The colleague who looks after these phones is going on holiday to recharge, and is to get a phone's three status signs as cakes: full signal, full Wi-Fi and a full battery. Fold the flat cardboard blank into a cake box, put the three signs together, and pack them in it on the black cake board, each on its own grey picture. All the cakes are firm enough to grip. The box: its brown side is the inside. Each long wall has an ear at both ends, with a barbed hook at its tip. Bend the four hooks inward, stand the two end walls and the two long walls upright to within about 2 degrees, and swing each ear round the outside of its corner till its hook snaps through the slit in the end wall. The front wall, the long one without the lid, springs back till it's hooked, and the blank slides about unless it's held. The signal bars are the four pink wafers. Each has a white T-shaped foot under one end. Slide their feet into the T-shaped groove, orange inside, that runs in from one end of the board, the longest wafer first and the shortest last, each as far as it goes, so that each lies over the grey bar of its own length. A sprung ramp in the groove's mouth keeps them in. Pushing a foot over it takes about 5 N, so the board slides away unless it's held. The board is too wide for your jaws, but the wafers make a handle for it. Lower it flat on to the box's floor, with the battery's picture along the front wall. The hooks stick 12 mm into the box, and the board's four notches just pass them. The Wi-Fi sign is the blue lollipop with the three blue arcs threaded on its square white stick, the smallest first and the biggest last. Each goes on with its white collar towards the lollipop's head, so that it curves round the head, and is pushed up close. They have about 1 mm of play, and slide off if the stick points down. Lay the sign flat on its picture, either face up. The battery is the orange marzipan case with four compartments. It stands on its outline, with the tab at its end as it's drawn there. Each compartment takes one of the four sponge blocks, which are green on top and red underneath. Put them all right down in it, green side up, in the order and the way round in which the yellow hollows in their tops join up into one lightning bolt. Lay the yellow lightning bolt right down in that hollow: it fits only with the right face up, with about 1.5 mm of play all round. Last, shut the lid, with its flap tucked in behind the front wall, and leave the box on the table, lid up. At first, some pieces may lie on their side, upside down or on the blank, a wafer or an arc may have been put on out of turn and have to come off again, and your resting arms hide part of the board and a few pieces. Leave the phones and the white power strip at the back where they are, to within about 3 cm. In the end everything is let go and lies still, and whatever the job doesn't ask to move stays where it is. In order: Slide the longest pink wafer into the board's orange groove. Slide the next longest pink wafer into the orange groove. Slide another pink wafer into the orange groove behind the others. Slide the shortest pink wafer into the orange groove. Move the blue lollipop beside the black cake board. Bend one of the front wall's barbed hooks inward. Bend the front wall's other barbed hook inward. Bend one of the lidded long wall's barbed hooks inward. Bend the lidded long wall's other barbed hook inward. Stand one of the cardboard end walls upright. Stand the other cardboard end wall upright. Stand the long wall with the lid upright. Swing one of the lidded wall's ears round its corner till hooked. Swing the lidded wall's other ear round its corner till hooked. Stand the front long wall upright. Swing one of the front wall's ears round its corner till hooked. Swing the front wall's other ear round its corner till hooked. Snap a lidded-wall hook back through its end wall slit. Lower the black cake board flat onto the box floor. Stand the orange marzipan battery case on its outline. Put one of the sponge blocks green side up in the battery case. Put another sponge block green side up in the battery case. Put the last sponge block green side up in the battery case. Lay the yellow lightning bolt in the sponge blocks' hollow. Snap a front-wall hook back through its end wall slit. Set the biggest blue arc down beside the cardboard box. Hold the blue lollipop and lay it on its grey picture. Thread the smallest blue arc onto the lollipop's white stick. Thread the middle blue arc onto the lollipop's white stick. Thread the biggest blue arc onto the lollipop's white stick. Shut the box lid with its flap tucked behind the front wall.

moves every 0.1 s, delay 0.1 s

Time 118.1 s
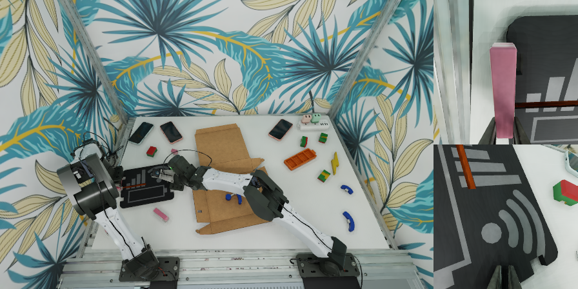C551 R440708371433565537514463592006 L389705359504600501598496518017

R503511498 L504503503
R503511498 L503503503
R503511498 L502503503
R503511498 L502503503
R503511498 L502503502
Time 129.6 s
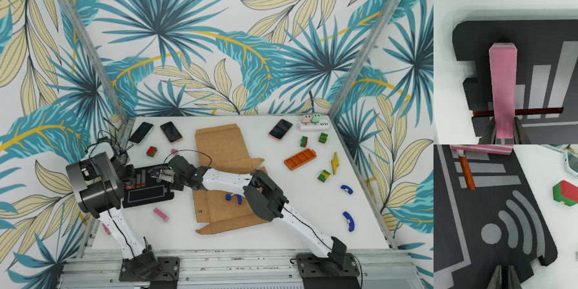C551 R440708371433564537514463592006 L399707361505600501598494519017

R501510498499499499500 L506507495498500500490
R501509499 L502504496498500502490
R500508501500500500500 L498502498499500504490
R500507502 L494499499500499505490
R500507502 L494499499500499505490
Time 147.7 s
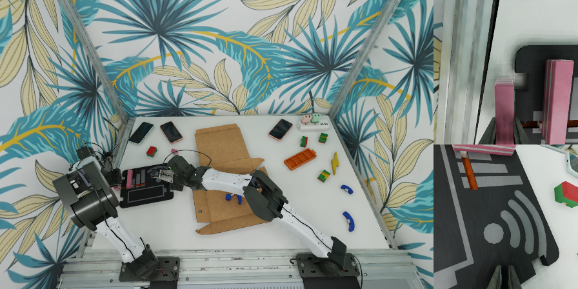C551 R440708370433565536514463592006 L386706362498596529598496520016

R505509497498500497500 L503500500
R505510497498500497500 L504499500
R505509497498500497500 L505499500
R505509497498500496500 L506498500500500499490
R505509497498500496500 L505498500
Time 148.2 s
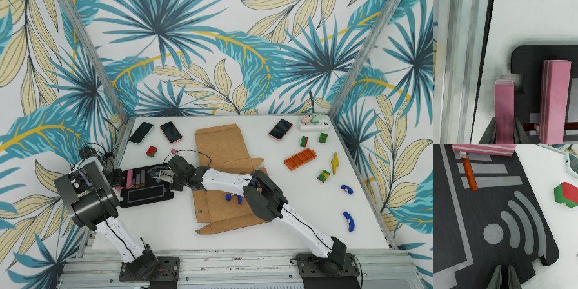C551 R439708370433564536514463592006 L387707363498596529598496520016

R505510496498500496500 L508498500500500499490
R504508497498500497500 L510499500500501498490
R504508498498500497500 L510499500
R505508498498500497500 L510499500
R504508497498500497500 L510499500
R504508497498500497500 L510499500
R504508497498500497500 L510499500
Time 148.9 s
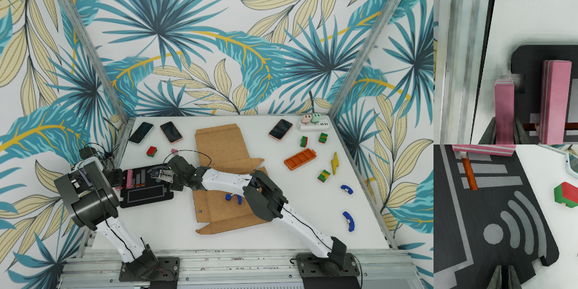C551 R439708370433564536514463592006 L387707363497596528598497520016

R504507498499500497500 L509499501
R504507498499500497500 L508498501501501497490
R504507498499500497500 L508499501501500497490
R504507498498500497500 L508499501501500497490
R504507498498500497500 L508499501501501497490
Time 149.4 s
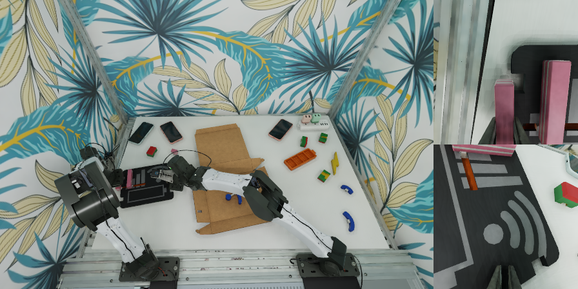C551 R439708370433564536514463592006 L387707363496596529598498520016

R504507498498500497500 L507499501500501497490
R503507498 L507499501500501497490
R503507498 L507499501500501497490
R503507498 L506499500500501497490
R503507498 L506499500500501497490
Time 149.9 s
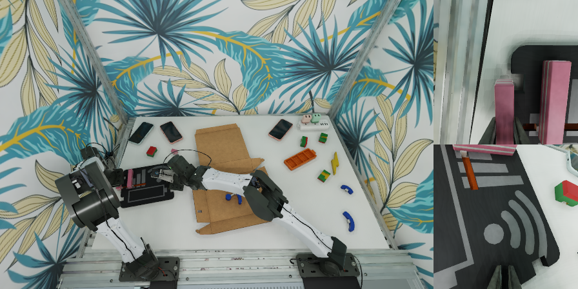C551 R440708370433565536513463592006 L387707363496596529598498520016

R503507499 L505499500500501497490
R503507498 L505499500500501497490
R502507498 L505499500500501497490
R502507498 L505499500500501497490
R503507498 L505499500500501497490
R503507499 L505499500500501497490
R503507499 L505499500500501497490
R502507498 L505499500
R502507498 L505499500
R502507498 L502498500
R502507499 L500497499
R502507499 L498496499
R502507499 L495496499
R502507499 L492495501
R501507498 L491495501
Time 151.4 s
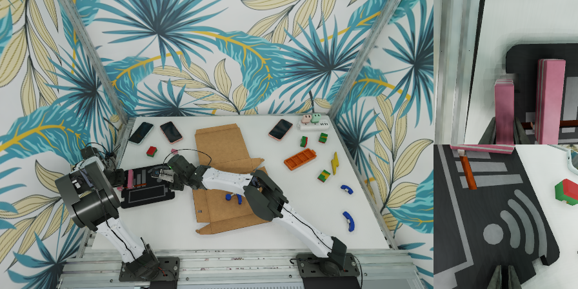C551 R440708371434566536513464592006 L389707362499596528598495520017

R501507498 L491496501
R501507498 L492496502
R501507499 L494496502
R501507498 L496497502501500502490
R501507498 L498497503
R501507498 L500498503
R501507498 L502499503501501501490
R501508499 L504500503
R501507498 L503500503
R500507498 L502500502
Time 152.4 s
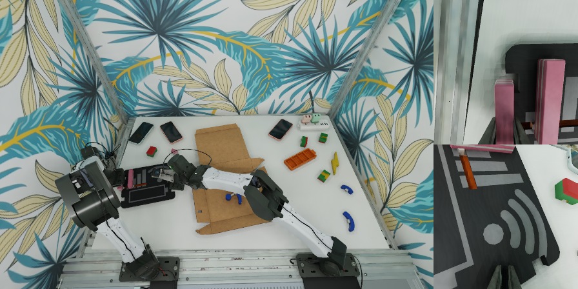C551 R441708371434566535513464592006 L389707362500596528598495520017

R500507498 L502499502
R500507498 L501499502
R500507498 L501499502
R500507498 L501499502
R499507498 L501499502
R500507498 L501499502
R499507498 L501499502
R499507498 L501499502
R499507498 L501499502
R500507498 L501499502
R500507498 L501499502
R499508497 L503502499500500500490
R499509497 L506505496499500499490
R499509496 L508507494497500498504
R499510496 L510509493496501498500
R498510495 L511511490495500497500
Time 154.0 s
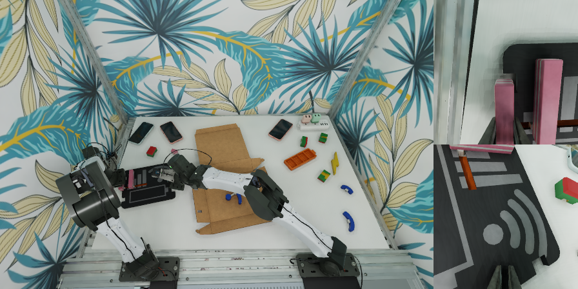C551 R441708371434566535513464592006 L390707362500596527598494519017

R498511495 L513513488494500497500
R498512495 L515516486493500496505
R498513494499499499500 L517519483492500495500
R498512494 L519521481491500494500
R498512494 L521523479490500494500
R498512494 L524526476488501493507
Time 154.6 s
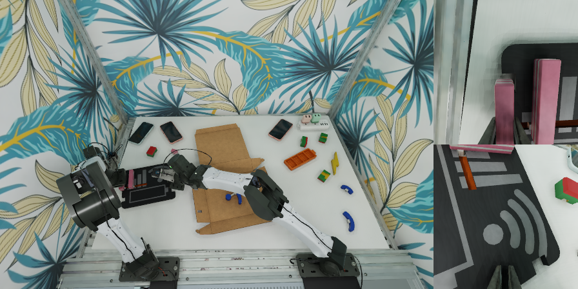C551 R441708371434566535513464592006 L391707362499596528598495520017

R498512494 L526529474487501492500
R498513494 L530529474487501489500
R500500500500500500500 L500500500500500500500
L500500500
hold
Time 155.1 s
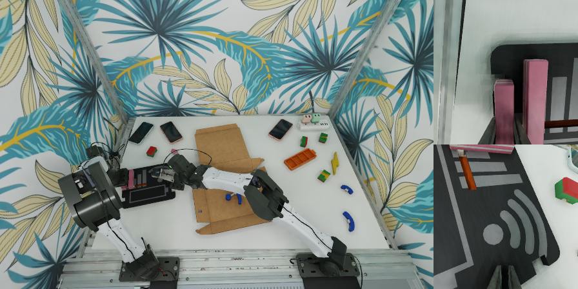C551 R441708371434566535513464592006 L393707363501596528598494519017

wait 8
L499501499
L498501499
L498501499
L497501499
L497501499
R500503498 L501504496498500499490
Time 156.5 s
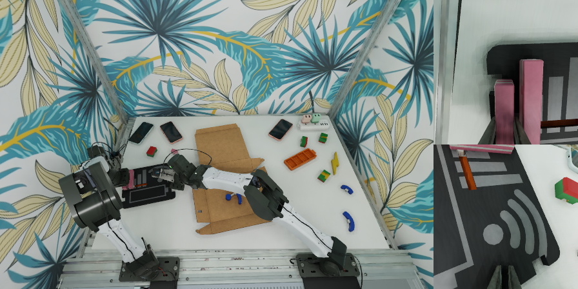C551 R441708371434566535513464592006 L394707363501596528598494518017

R499505497 L504507493496500498490
R499506497 L507510491495500497504
R499507496 L509512489494500497500
R498509496500499499500 L512515487493500496500
R498510495 L514517484492500495500
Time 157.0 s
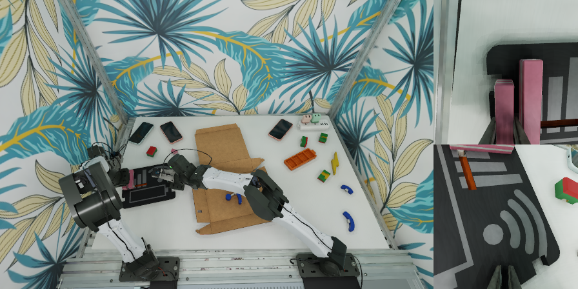C551 R441708371434566535513464592006 L394707363501596528598494518016

R498511494 L517520482490499495506
R498513494 L520522480489499494500
R498513494 L522525477488499493500
R498513494 L524527475486499491500
R498513494 L525530473485499490508
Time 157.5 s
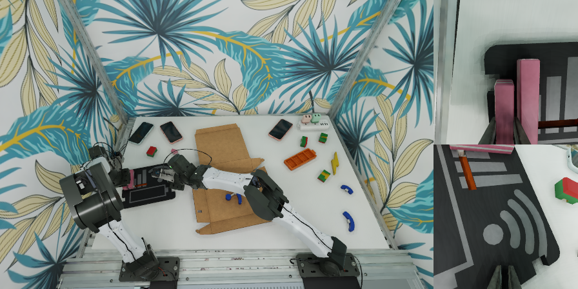C551 R441708371434566535513464592006 L395707363500596529598495518016

R498513494 L526532470484498490500
R498513494 L527532470484499489500
R498513494 L529532470484500488500
R498513494 L532532470484500487500
R498513494 L535533470484501486500
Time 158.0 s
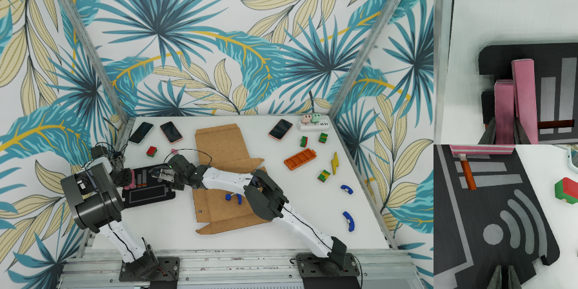C551 R441708371434566535513464592006 L396707364500596529598494518017

R498513494 L537533470484501485500
R498513494 L539532471484502484500
R498513494 L540531473485502485500
R498513494 L542531473485502485500
R498513494 L544531474485502485500
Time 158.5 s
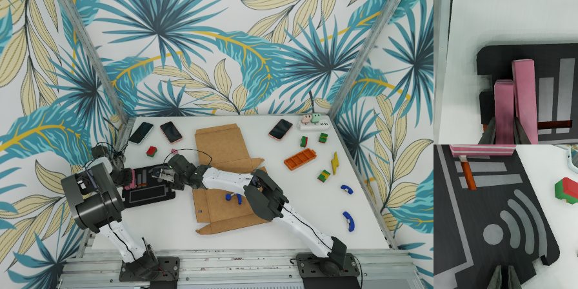C551 R441708371434566535513464592006 L397707364500596530598494519017

R500500500500500500500 L500500500500500500500
L500500500500500500500
L491501498
L490501497
L491501497
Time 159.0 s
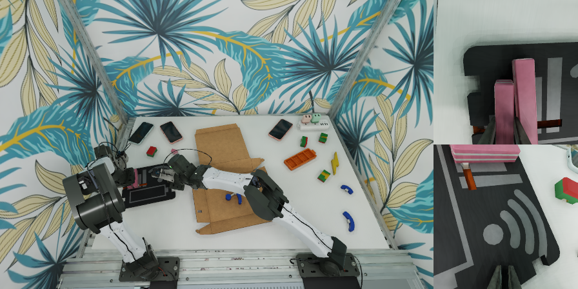C551 R441708371434566535513464592006 L400707365502595530598492517017

L491502497
L491502498
L491502497
L490501497
L491501498
L493502498
L493502498
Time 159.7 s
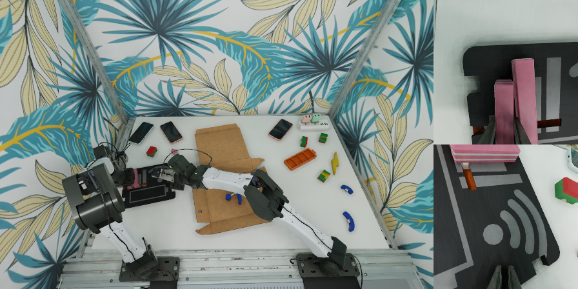C551 R441708371434566535513464592006 L400707364503595531598491517017

L493502498
L493502498
L493501499
L493501499498499503500
L493501499498499503500
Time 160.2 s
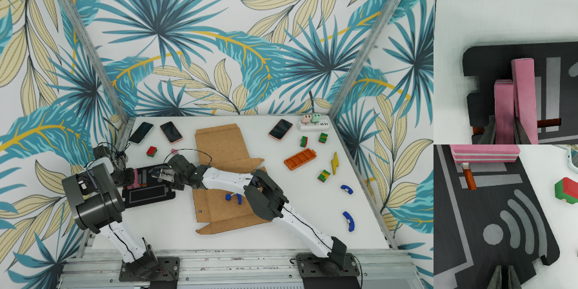C551 R441708371434566535513464592006 L400707364504595531598490517017

L493501499499499503500
L493501499499499503500
L494501499499499503500
L494502499499499503514
L495502498499499503509
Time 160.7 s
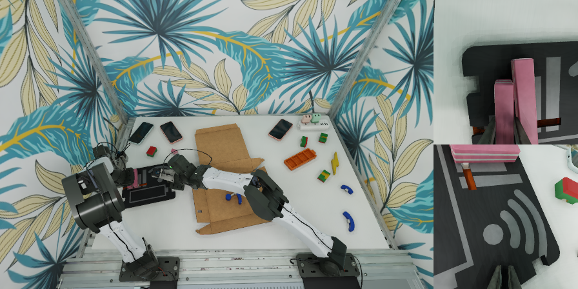C551 R441708371434566535513464592006 L400708364504595530598490516019

L495500500
L498496504502500502500
L498480506504500502500
L498465507504500502500
L497465508505500502500
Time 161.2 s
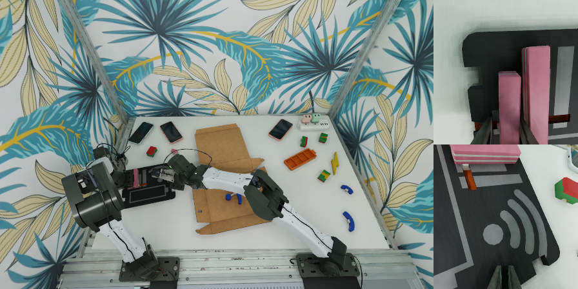C551 R441708371434566535513464592006 L399709362504597525598491518027

L496468510506500503500
L497477508506500503500
L498483506505500502500
L497484508505500503500
L497484509506500503500
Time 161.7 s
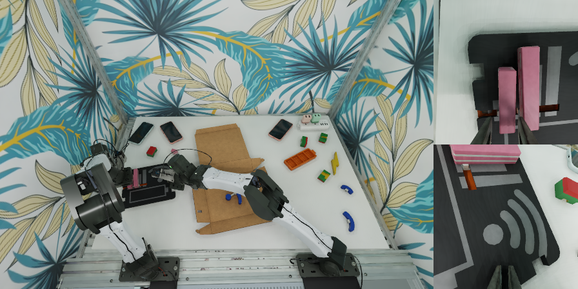C551 R441708371434566535513464592006 L399705362505597524598491518027

L497484509506500503500
L497488508505500502500
L498493506503500501500
L500499503
L501502501
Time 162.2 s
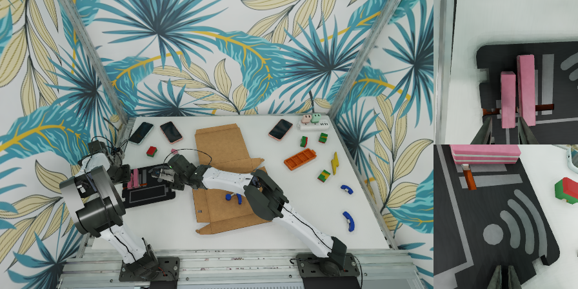C551 R441708371434566535513464592006 L398700363502596529598493517027

L501502500
L501502500
L501502500
L501502500
L501502500
L501502500
L501502500
L501502500
L500487494500498500500
L500472489499496500500
L496455470498490501500
L492442454498484503500
L489437438497480504507
L490439430494478503507
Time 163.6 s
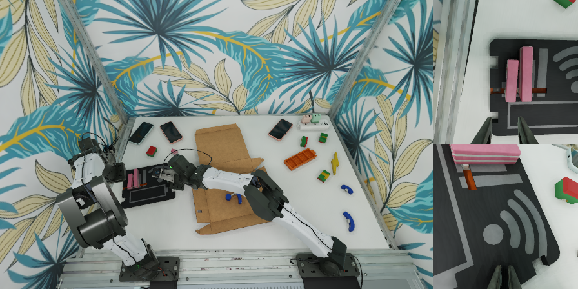C551 R441708371434566535513464592006 L397687357498595531596494526028

L491444428492477502508
L492447427491477501500
L494448425490477501505
L496447424490477501500
L499458432490480500505
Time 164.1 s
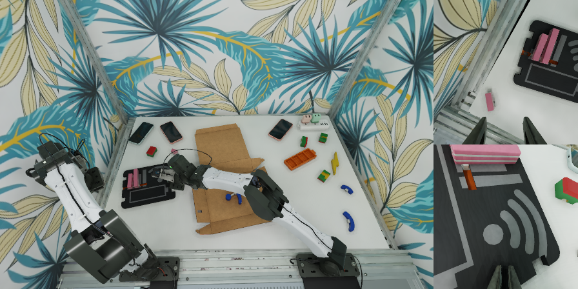C551 R441708371434566535513464592006 L391662332484595527585500553038

L502469440490483498500
L506503459489490494500
L507529474489496492500
L508547486490500492500
L504551491491500493500
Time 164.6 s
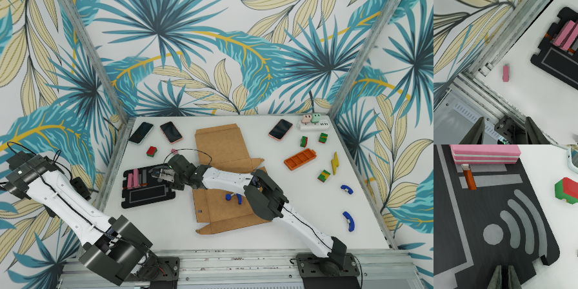C551 R441708371434566535513464592006 L390655316482597517574502567041

L499547495494500496500
L496545498495500497500
L495547499495501497500
L495549500494501496500
L495550499494501496500
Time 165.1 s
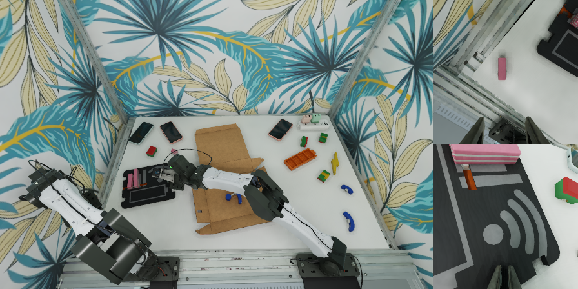C551 R441708371434566535513464592006 L392677314494599509574498567041

L495550499494501496500
L495550499494500496500
L496550499494501496500
L496535499495501498500
L497519498497501500500
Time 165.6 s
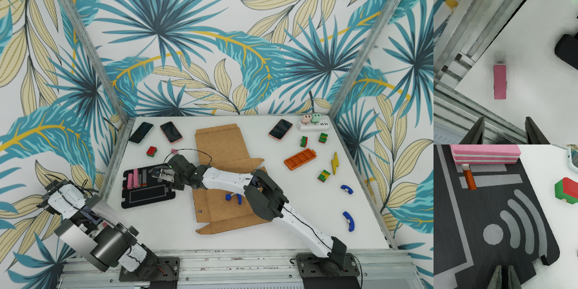C551 R441708371434566535513464592006 L392696314503600503574495568041

L497506499498501502500
L499503497
L502503495497500500500
L503503494496500500500
L504503494497500499500
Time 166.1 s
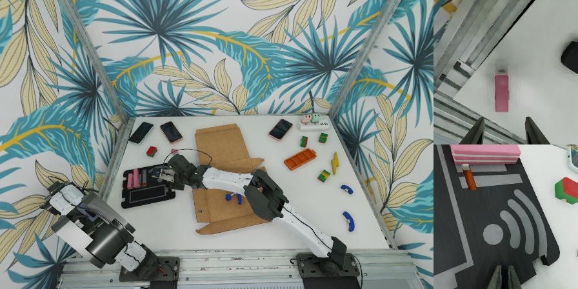C551 R441708371434566535513464592006 L391699315502600503574497567041

L503502495
L502501497
L502501498
L502501498
L502501498
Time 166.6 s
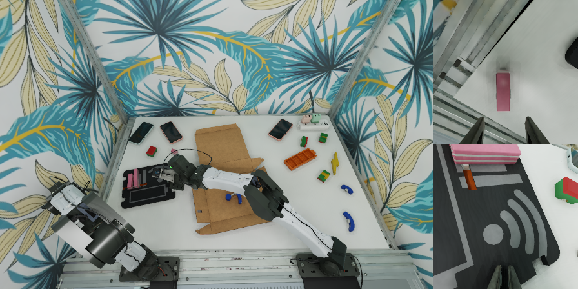C551 R441708371434566535513464592006 L391699314502600501574498567041

L502500499
hold
hold
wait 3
L499508499500501500500
L498516499
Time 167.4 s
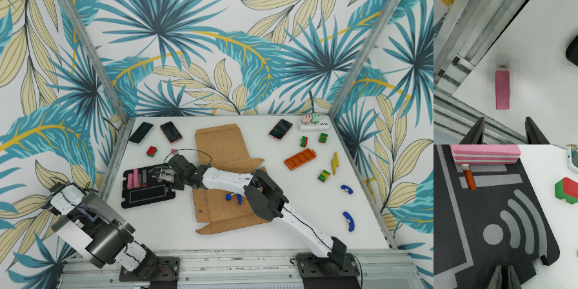C551 R441708371434566535513464592006 L392699314503600501574498567041

L498520499
L495519502
L492515504502502503500
L492513505502502504500
L493509504502502503500
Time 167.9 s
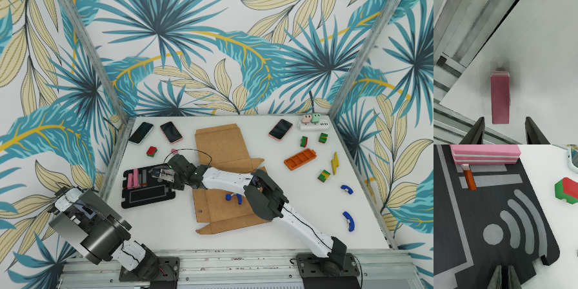C551 R441708371434566535513464592006 L393706313505600499574497567041

L493505504501501503500
L493502504501501503500
L494501503
L495501502
L495501502
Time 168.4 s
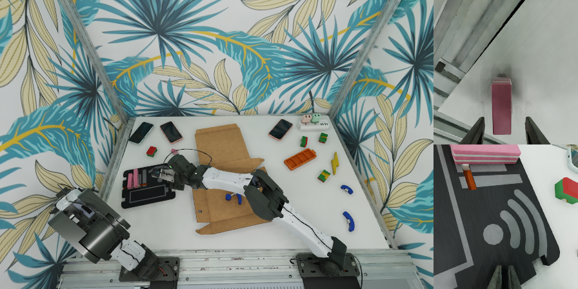C551 R441708371434566535513464592006 L392708313504600500574497567041

L497501502
L498501501
hold
hold
hold
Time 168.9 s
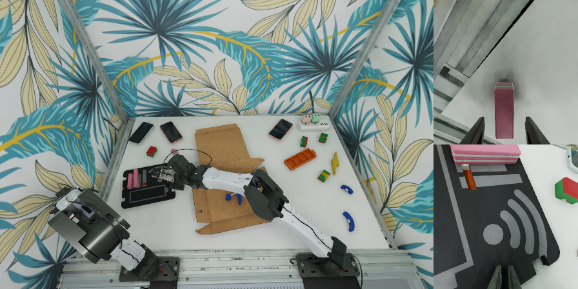C551 R441708371434566535513464592006 L391708313502600500574498567041

L501500500500501499483
L501500500500500499483
L501500500500500500491
hold
hold
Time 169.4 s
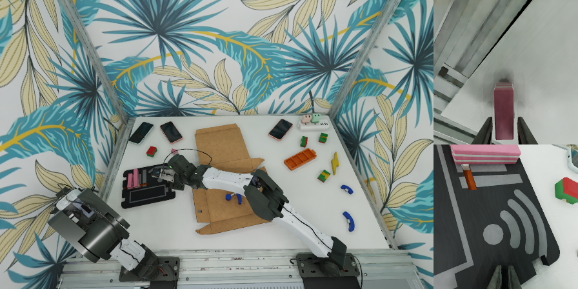C551 R441708371434566535513464592006 L391708313502600500575498566026

hold
L500499500501500500484
L500499500501500500484
L500499500500500500491
L500499500500500500493
L500499500500500500493
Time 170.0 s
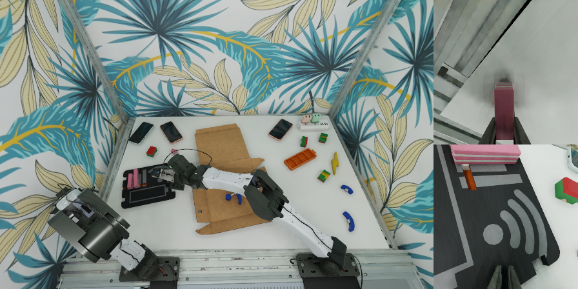C551 R441708371434566535513464592006 L391708313502600500575498566016

L499499500500500500493
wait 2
L500483500501500501490
L499467500502500502490
L498452501503500503490
L497445502503500505490
L500447499502500503490
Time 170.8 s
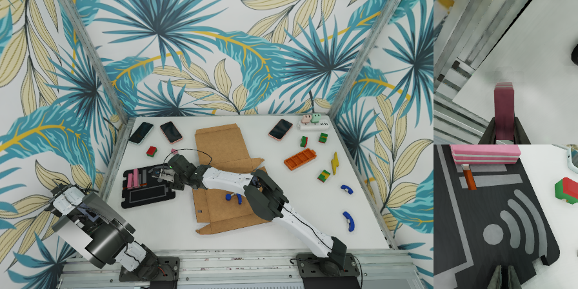C551 R441708371434566535513464592006 L390699314499600502575499566017

L504450496501500501490
L505451495500499500490
L504450495501499501490
L504449495
L504449495501499501490
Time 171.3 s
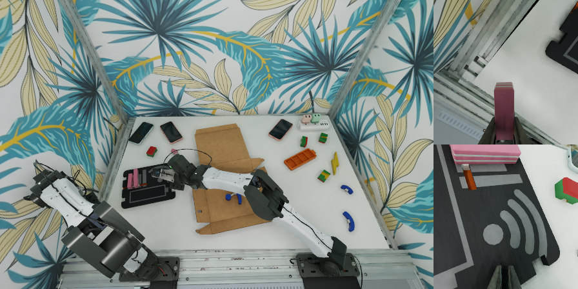C551 R441708371434566535513464592006 L390679315494600506576501565017

L504449495501499501490
L505450495501499501490
L504472508502504501490
L503494521503508501490
L501525538504514500490
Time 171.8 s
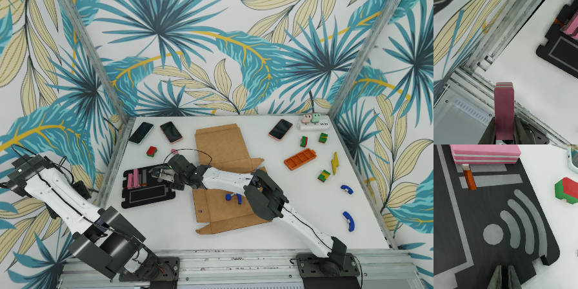C551 R441708371434566535513464592006 L389662316489599509576502565017

L496542553506518500490
L491553563508520501490
L486553570511520503490
L484550574514521505490
L483548575515521505490
